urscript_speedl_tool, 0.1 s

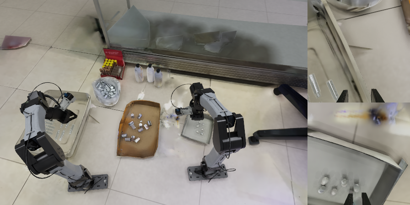R 211 905 452, -1 100 3, 1 -3 100, 12. L -455 824 431, 35 87 36, 86 -14 -50, 29. Camera 989, -2 85 52, 100 2 0

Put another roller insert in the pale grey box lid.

speedl(in_tool([-0.020, -0.008, 0.090, 0.02, 0.01, -0.02]), a=5) # right
rq_move(255) # right
speedl(in_tool([0.000, 0.000, 0.000, 0.00, 0.00, 0.00]), a=5) # left
rq_move(175) # left
